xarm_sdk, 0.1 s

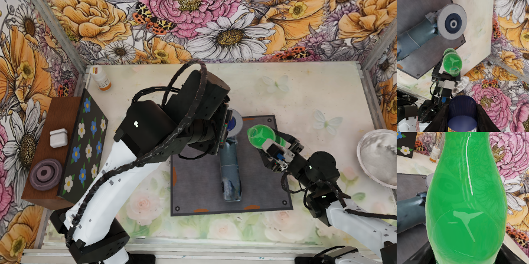R 341 -125 168, 77 62 -16, 60 -61 52, 64. L 285 6 371, 44 -46 -77, 78 -23 59, 32. Camera -2 34 910, 44 5 -89, 2 -100 -5
right.set_servo_cartesian([341.3, -125.5, 168.3, 107.5, -56.9, 113.9])
right.set_gripper_position(582)
left.set_servo_cartesian([284.9, 5.7, 371.3, 142.6, 15.0, 62.6])
left.set_gripper_position(292)

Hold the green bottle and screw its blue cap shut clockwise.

right.set_servo_cartesian([341.5, -127.6, 196.9, 92.6, -53.4, 127.2])
right.set_gripper_position(210)
left.set_servo_cartesian([275.8, -25.8, 355.4, 144.7, 13.6, 59.1])
left.set_gripper_position(0)
